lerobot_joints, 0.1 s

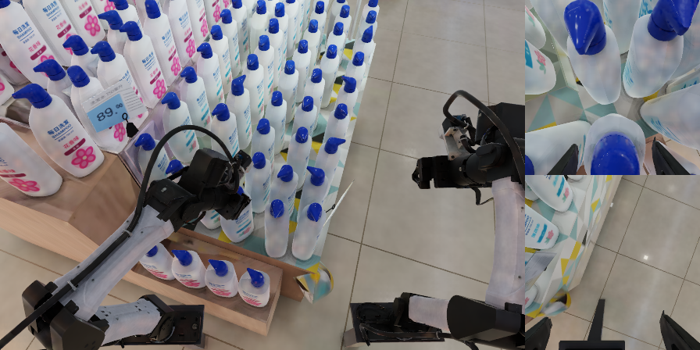R joints -13 76 98 -85 -5 -12, 267 -353 303, 46 -1 -89, 1 -100 2, 92. L joints -35 73 68 -47 4 5, 274 104 218, 48 -41 -78, -65 -76 0, 61. Camera -104 33 895, 54 1 -84, -1 -100 -2
{"right_j1.pos": -12.6, "right_j2.pos": 76.4, "right_j3.pos": 98.3, "right_j4.pos": -85.4, "right_j5.pos": -4.7, "right_j6.pos": -12.1, "right_grip.pos": 100, "left_j1.pos": -35.4, "left_j2.pos": 73.0, "left_j3.pos": 68.4, "left_j4.pos": -47.2, "left_j5.pos": 3.7, "left_j6.pos": 4.5, "left_grip.pos": 67}

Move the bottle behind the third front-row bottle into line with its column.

{"right_j1.pos": -12.6, "right_j2.pos": 76.4, "right_j3.pos": 98.3, "right_j4.pos": -85.4, "right_j5.pos": -4.7, "right_j6.pos": -12.1, "right_grip.pos": 100, "left_j1.pos": -34.7, "left_j2.pos": 73.3, "left_j3.pos": 68.9, "left_j4.pos": -47.4, "left_j5.pos": 4.4, "left_j6.pos": 5.4, "left_grip.pos": 67}
